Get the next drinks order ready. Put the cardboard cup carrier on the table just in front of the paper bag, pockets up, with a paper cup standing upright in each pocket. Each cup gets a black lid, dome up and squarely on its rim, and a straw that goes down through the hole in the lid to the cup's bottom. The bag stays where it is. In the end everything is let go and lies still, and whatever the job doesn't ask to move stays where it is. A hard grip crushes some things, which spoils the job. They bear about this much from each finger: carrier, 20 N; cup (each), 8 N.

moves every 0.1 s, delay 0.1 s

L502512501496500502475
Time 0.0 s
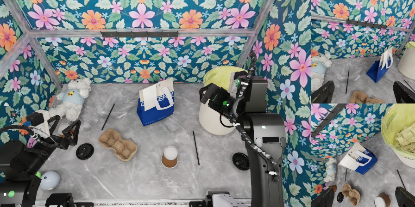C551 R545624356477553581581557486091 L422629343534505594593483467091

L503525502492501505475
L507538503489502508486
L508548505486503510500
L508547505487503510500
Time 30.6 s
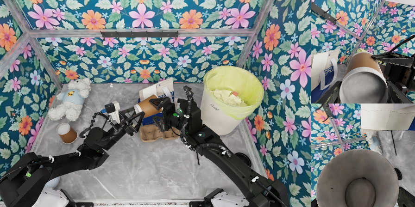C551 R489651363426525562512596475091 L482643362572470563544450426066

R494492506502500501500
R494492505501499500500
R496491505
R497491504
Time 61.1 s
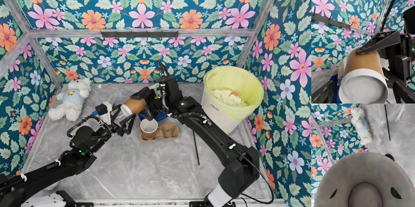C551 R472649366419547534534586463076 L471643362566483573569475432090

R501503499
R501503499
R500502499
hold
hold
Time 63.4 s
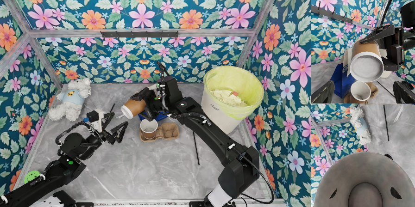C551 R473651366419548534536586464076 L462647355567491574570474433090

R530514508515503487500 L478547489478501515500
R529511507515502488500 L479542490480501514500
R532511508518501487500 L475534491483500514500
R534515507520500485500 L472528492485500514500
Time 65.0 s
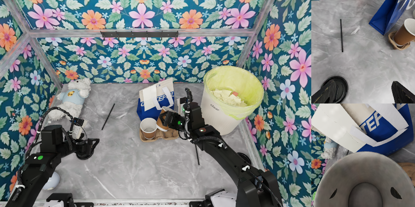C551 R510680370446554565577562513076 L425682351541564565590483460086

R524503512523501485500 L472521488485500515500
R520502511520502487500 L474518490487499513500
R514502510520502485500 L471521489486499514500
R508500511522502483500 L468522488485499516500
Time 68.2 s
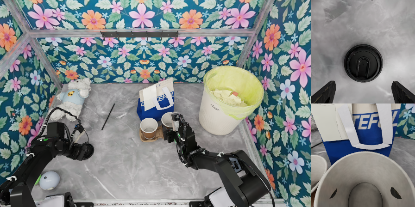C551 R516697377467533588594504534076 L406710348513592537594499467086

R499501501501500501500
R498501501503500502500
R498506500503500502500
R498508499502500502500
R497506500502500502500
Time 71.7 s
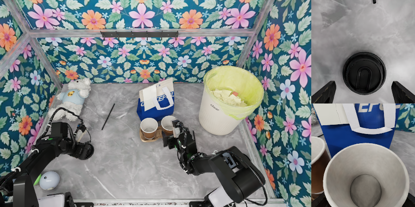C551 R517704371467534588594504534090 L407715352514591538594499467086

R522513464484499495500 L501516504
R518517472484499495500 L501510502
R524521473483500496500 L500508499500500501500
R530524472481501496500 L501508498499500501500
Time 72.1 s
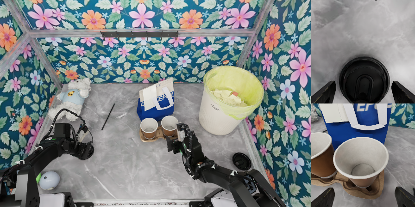C551 R522702364467539586594505534090 L407718354514591538594499467086

R530519474484501497500 L500508497
R532512477485501498500 L500508496
R534512478484501498500 L499507496
R535510480485502497500 L499506496
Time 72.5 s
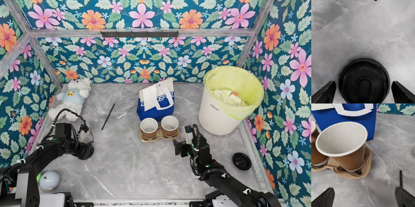C551 R531704358471548582595508529090 L407719354514591538594499467086

R534507480485500497460 L500506495
R533504481484499496460 L500506495
R537501482483500496460 L500505496
R523499484487497497479 L499502499
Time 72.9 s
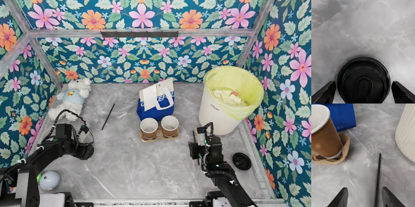C551 R548707353480561577598509518046 L407720353514592538594499467086

R522500483486497497489
R525500482486497497500
R535498483485500497500
R527497485487499497500
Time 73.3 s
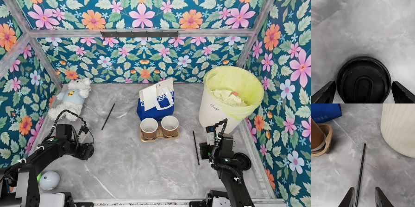C551 R559706350485571569599508512030 L407721353514592537594500467086

R523498481486497498500
R525498478485497498500
R533497477484499497500
R524497480487498498500
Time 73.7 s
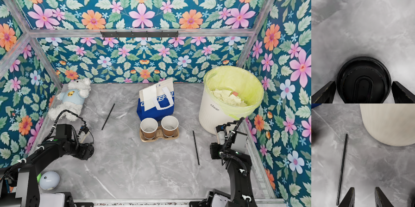C551 R570706346490579561600507507030 L407721353514592537594500467086

R521497477486497499500
R523497473484498499500
R530495471483500499500
R520496475486499499500
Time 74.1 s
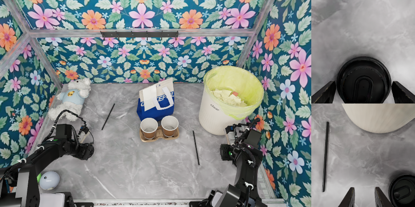C551 R583706340496587549600504501030 L407721353514592537594500467086

R520498473485498499500 L501500500499500500482
R520499472484499499500 L501500500499500500482
R524498473484500499500 L500500500500500500490
R516498477487499499500
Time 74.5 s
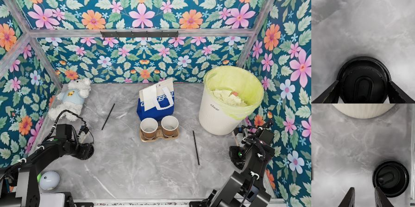C551 R590705335498592540600503499030 L407721353514592537594499467072

R510502481489498500500
R507505484490498501500
R506505486491499502500 L500499500500500500507
R502504491494499501500
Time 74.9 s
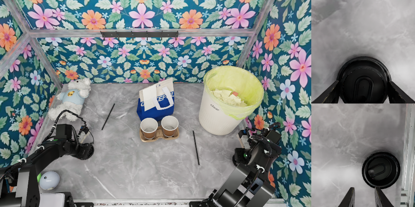C551 R597707331500595531600501497030 L407721353514592537594499467072

R498503495496498501500
R496503497497498501500
R495505497498498502500
R494507497497498502500
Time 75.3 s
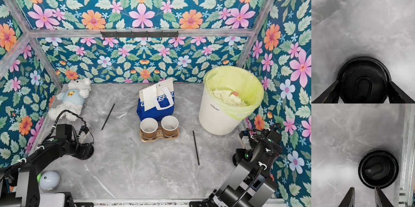C551 R599709330501596528600500496030 L407721353514592537594499467072

R493509496497498503500
R492508495497498503500
R492507495497499503500
R492504495497499503500
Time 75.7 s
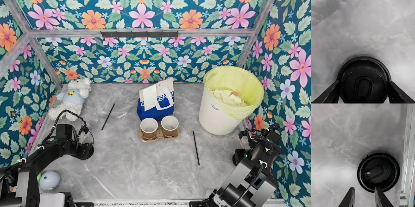C551 R599711331501596528600500497030 L407721353514592537594499467072

R492503494497499503500
R492502493497499503500
R492502493497499503500
R492502493497499503500
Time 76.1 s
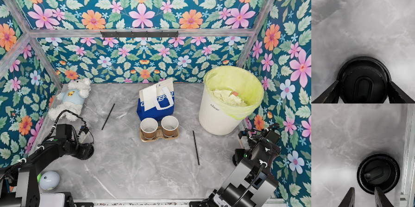C551 R599711331501596528600500498030 L407721353514592537594499467072

R492502493497499503500
R492501493497499503500
R493501494497499502500
R495500496
R497500497
hold
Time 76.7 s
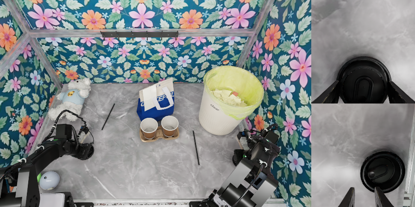C551 R597712330498597526600502498030 L407721353514592537594499467072

hold
R501498500
R502498501
R501498501
R501499501
R501499501
hold
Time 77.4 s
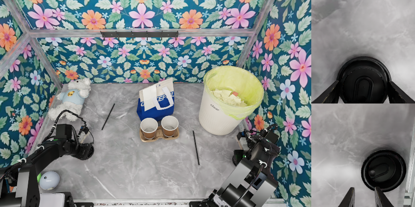C551 R597712329499597525600502498030 L407721353514592537594499467072

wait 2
L500493501
L500486501
L505476502501500501500
L510470503501500502500
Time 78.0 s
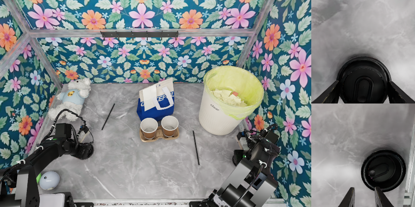C551 R597712329499597526600502498030 L407718353513592537594500467072

L525469504500501503500
L536471504499500502500
L540477503499499501500
L536482503499497501500
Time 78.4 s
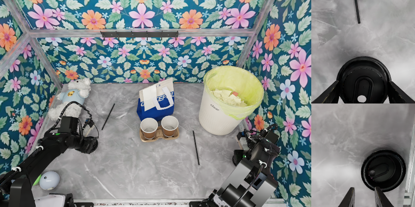C551 R597712329499597525600502498030 L418707356514591540592503461072

L532485504500496501500
L518491504499495501500
L520493505499496500500
L524493505498497500500
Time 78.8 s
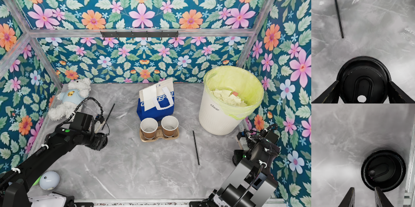C551 R597712329499597525600502498030 L430700357515590542591503459072

L533489507499499500500
L527491506
L525491507500498499500
L526492506499498500500
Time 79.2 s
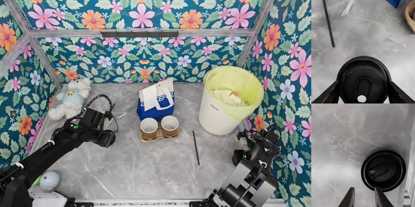C551 R597712329499597525600502498030 L441695359518589542590502456072

L533489508499500500500
L526492507
L525492507499499500500
L526492507498499501500
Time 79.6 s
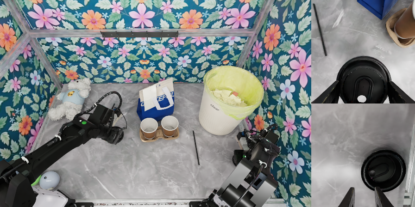C551 R597712329499597525600502498030 L451690361521588542589501454072

L533488509499500501500
L525493506
L523495506498500501500
L525495507497501502500
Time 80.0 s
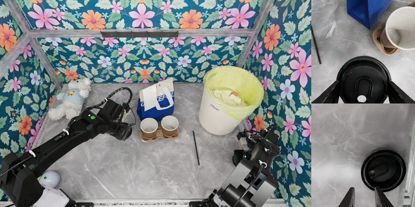C551 R597712329499597525600502498030 L462685362523588542587500451072

L533492511497502502500
L525496507498502502500
L525499506497503502500
L526500507496504503500
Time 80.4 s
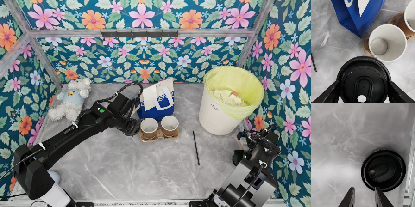C551 R597712329499597525600502498030 L472680365525588540585499447072

L535498512495506503500
L526502508496505503500
L525506505495506504500
L523510504494507504500
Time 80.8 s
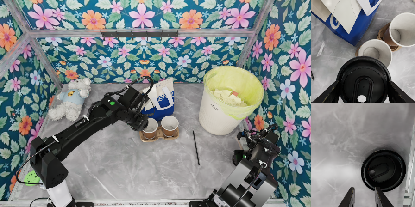C551 R597712329499597525600502498030 L482676369526589538583500444072

L527509508494508504500
L518512505495506504500
L514517502494506504500
L511520500495505503500
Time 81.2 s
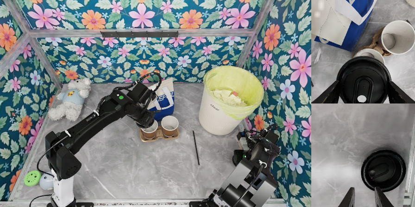C551 R597712329499597525600502498030 L488676372527590536580500440072

L512519503496504503500
L509521502496503502500
L508520502497503502500
L505520502498502501500
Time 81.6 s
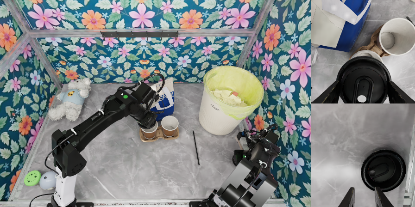C551 R597712329499597525600502498030 L491679372526591532578500438072

L505520502
L505522503
L505523503
L505521503
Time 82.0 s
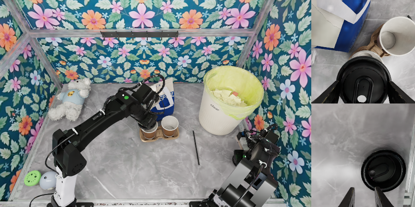C551 R597712329499597525600502498030 L491680372526591532578500438072

L504520502
L504518502
L504517502
L504516501
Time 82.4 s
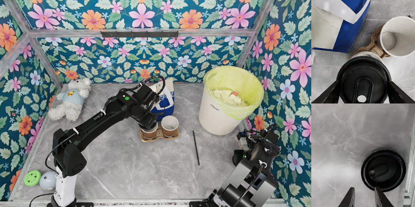C551 R597712329499597525600502498030 L491682373526591532578500437072

L503516501
L503515501
L502511501
L501506500
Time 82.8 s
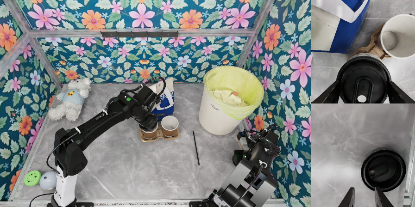C551 R597712329499597525600502498030 L492685373525592531578500437072

hold
hold
hold
hold
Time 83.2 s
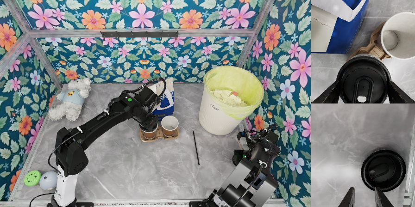C551 R597712329499597525600502498030 L492686373525592530577500436072

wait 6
L500499499
L500499500
L501501500
hold
L502503500
L502503500
L503504501
L503504501
L503504502
L502505502
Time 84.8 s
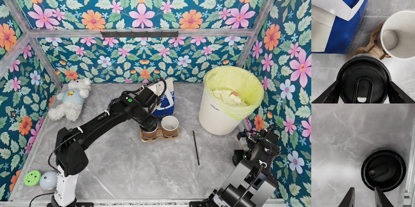C551 R597712329499597525600502498030 L492687373525592530577500436072

L502504502
L502503502
L502502502
L502502502
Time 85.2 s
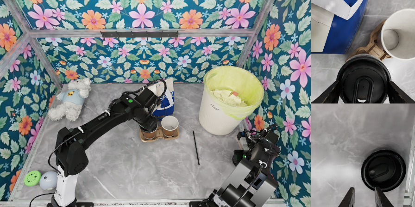C551 R597712329499597525600502498030 L492688373525592530577500436072

L502502502
L501502501
L501502501
L501502500
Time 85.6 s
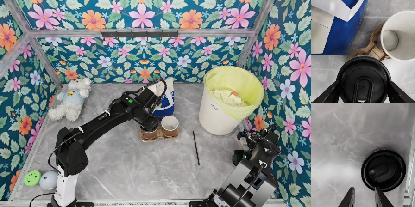C551 R597712329499597525600502498030 L493688373526592530577500436072

hold
hold
hold
hold
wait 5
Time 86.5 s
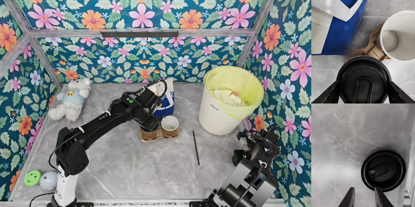C551 R597712329499597525600502498030 L493688373526592530577499436072

hold
L500500500500500500514
L499500500500500500512
L499500500500500500507
hold
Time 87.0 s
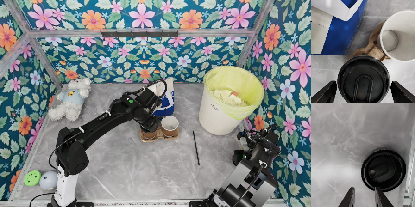C551 R597712329499597525600502498030 L493688373526592530577499436084

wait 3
R502503503501501501500 L500497500
R503506506502501501500 L500495500
R503513508 L500490500
R503518510503501501500 L499485500
R501519510503500502500 L500476498499501499500
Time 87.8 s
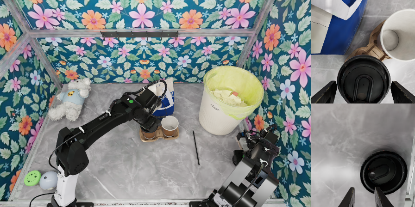C551 R597714330498597525600502498030 L493688373525592530577499436084

R501518511503500502500 L500471496498501498500
R501514510 L500470491494500495500
R500512509502500501500 L499472486490500493500
R499508506 L497475484484497490500
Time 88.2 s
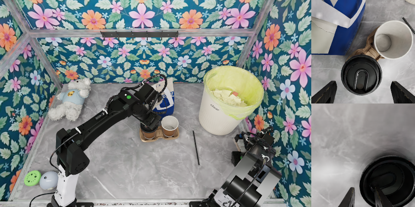C551 R597720331496597525600504498030 L494679372529591529576496436084

R498506505501501501500 L494477485481494488500
R499504504 L491479486479492487500
R499503503 L490481484477491486500
R500502503 L493480483476491484500
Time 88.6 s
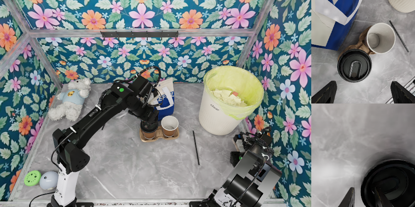C551 R597722331496597525600504498030 L493672370539590518579478442084

R500502502 L495478482476491483500
R500501502 L497476482476491482500
R500501502 L498473482476492481500
R499501502 L499470481477492481500
